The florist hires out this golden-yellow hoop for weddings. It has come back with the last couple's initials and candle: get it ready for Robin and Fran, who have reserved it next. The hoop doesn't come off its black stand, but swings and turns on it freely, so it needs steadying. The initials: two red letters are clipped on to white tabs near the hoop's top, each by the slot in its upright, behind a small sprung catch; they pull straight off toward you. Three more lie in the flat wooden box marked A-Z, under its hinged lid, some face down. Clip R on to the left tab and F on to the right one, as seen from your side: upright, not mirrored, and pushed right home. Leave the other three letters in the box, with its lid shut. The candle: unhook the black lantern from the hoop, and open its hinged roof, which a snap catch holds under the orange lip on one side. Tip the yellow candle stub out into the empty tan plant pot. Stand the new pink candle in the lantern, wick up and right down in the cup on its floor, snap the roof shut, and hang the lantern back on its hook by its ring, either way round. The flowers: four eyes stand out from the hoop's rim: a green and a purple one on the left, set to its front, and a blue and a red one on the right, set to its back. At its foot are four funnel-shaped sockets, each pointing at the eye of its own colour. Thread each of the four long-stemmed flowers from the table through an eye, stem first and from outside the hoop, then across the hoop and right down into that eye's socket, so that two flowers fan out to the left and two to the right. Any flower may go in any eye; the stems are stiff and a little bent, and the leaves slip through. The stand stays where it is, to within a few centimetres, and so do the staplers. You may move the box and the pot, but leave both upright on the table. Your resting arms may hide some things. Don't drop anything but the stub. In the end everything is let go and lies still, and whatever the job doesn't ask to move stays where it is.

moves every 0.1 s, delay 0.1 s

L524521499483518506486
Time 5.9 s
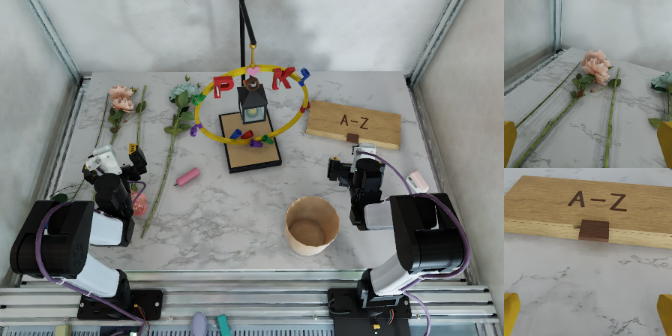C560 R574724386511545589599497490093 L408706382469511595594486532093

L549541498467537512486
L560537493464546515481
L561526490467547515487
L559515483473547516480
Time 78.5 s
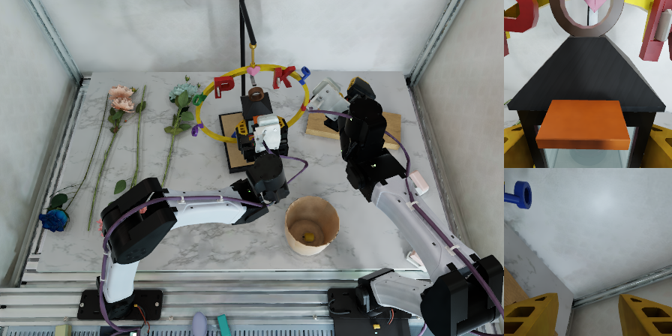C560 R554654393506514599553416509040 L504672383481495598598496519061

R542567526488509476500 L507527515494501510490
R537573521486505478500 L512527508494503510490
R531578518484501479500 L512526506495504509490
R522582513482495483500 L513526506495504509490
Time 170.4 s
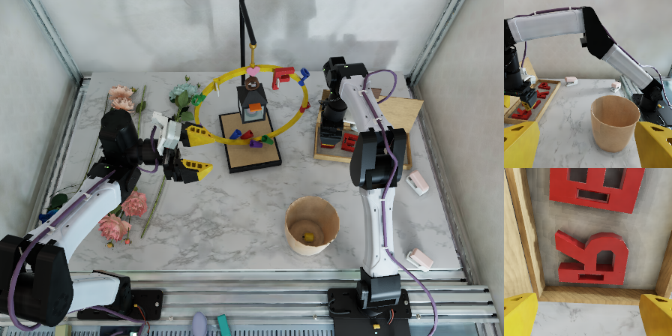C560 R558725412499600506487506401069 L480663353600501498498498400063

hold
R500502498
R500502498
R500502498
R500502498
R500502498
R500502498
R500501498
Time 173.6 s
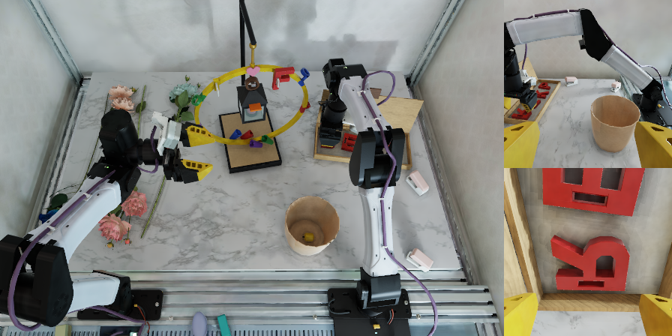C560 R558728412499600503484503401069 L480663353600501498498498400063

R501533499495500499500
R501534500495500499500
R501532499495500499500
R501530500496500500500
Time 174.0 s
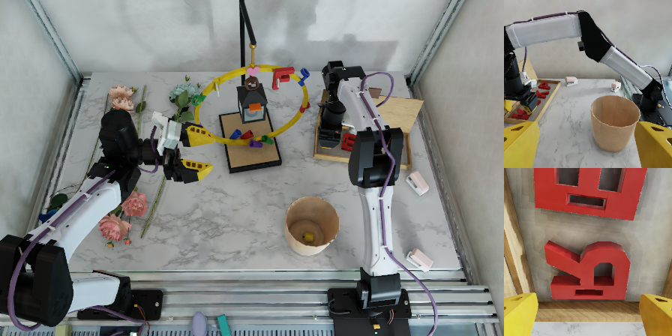C560 R558730411499600502484501401069 L480663353600501498498498400063

R501525501497500500500
R501523501
R501523501
R501523501
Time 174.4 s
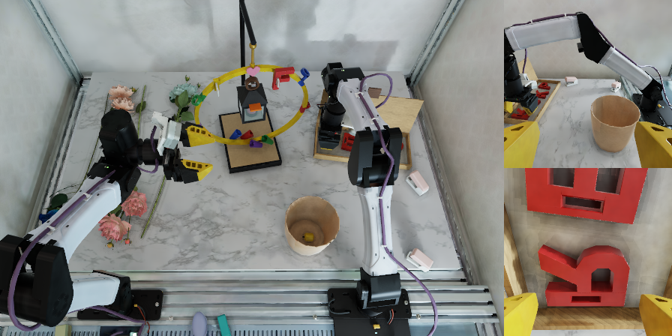C560 R558731411500600501484501401069 L480663353600501498498498400063

R500522501
R500517500
R500510500
R500500500
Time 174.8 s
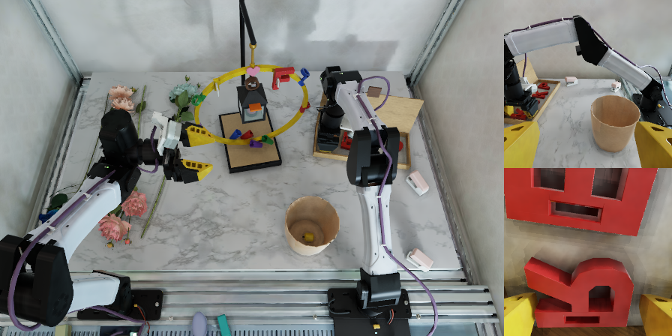C560 R559735411500600499484499401069 L480663353600501498498498400063

hold
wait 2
R500500501500500500460 L505500500
R500500501500500500460 L510500500
R499500497499500500460 L508500501
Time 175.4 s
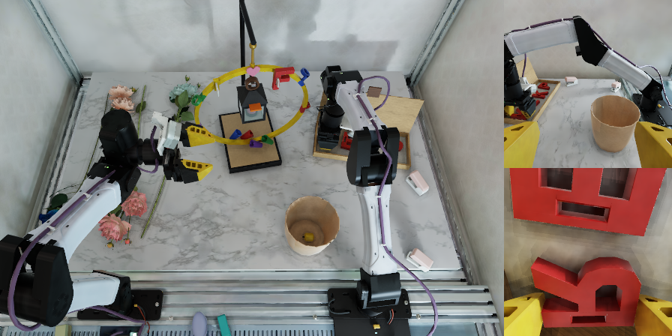C560 R559735412500600500484500401058 L480663353600501498498498400063

R500500498499500500460 L506500501
R500486499503498500460 L503500503
R501472500506495500490 L502500503
R503453503512487498490 L502500503
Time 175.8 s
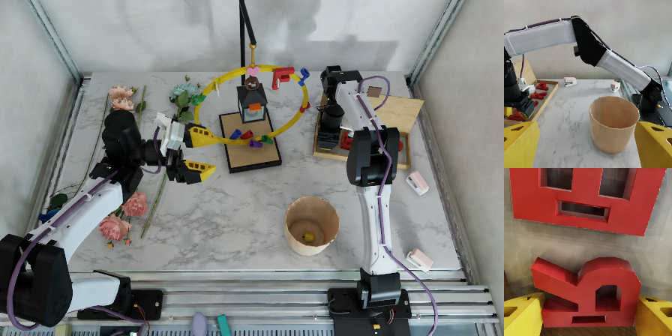C560 R559735412499600500484500401058 L482663352600501498498498400063

R505435506517478497490 L502500503
R508413505524468494490 L502500502
R511398504530461492490 L501499502
R511398498532457489490 L501498501
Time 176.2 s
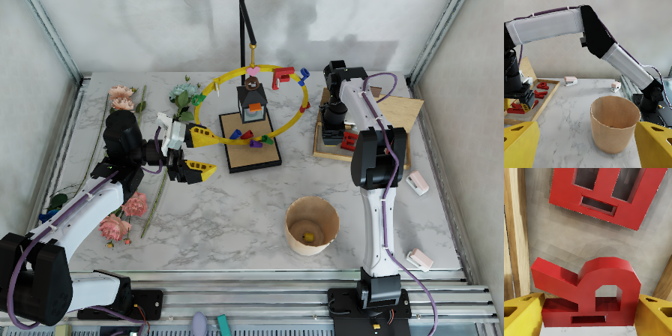C560 R559725411499600508503508400058 L482664353600501498498498400063

R510403498534455487490 L500498501
R506415496534455485490 L500498500
R502423495534456484490 L500498500
R497428494536456483490 L500498500
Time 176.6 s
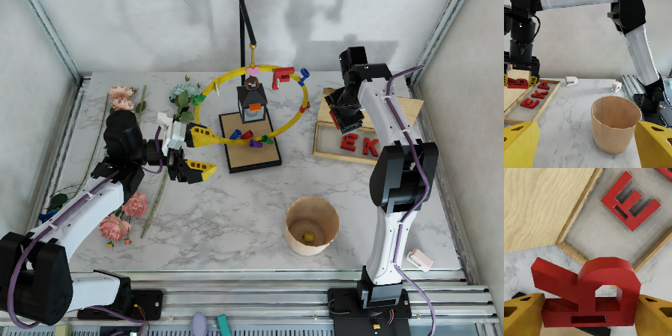C560 R561703407498595532543530415058 L482664353600501499499498400063

R493429494538456483490
R487430492539456483490
R482431492540456483490
R477434491541457482490
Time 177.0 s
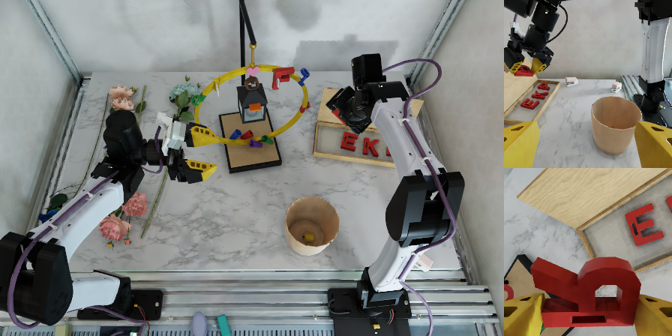C560 R561691401493585552576538448058 L482664353600501499499498400063

R472438489541456482490
R469441487542457481490
R463442485543456481490
R458443483544456481490
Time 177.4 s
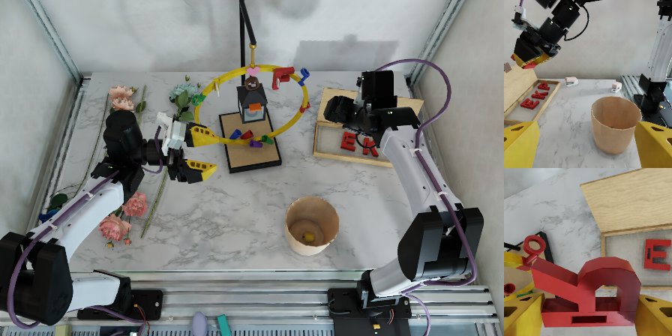C560 R557683395482572567594533491058 L482664353600501499499498400063

R456444482544456482490
R455445480545456482490
R454447478546457482490
R452449476548457482490
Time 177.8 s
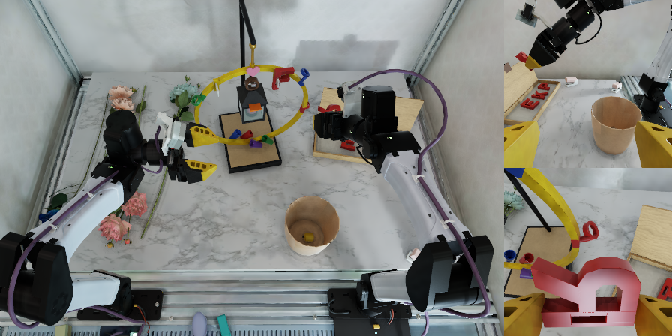C560 R547679390463557573592514535058 L482664353600501499499498400063

R451449474549458483490
R451449472550458484490
R451449470551459486490
R452450468553460487490
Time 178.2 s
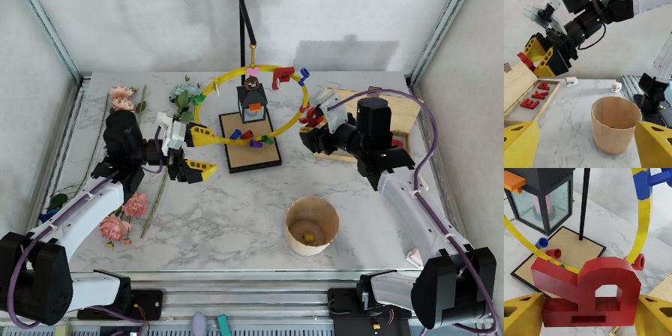C560 R535676384443543570572485568058 L482664353600501499499498400063

R452452465554461488490
R454453463555461490490
R455453461556462491490
R457456460557463493490
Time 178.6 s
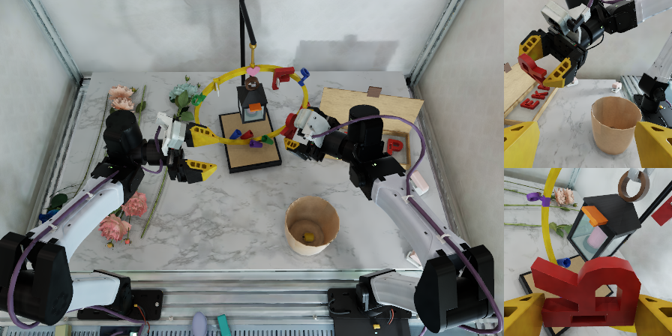C560 R522673378424529558540451578058 L482664353600501499499498400063

R458461459557464494490
R460468459557465496490
R462473458556466497490
R465476456556467499490
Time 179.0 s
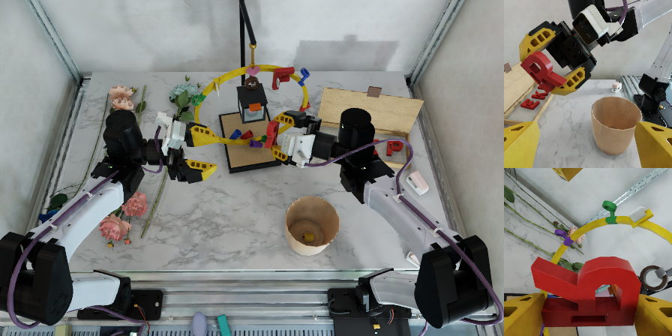C560 R510668370409516539511420559058 L482664353600501499499498400063

R467478455557468501490
R470484458549471503490
R471491462541474504490
R481489469530481504490
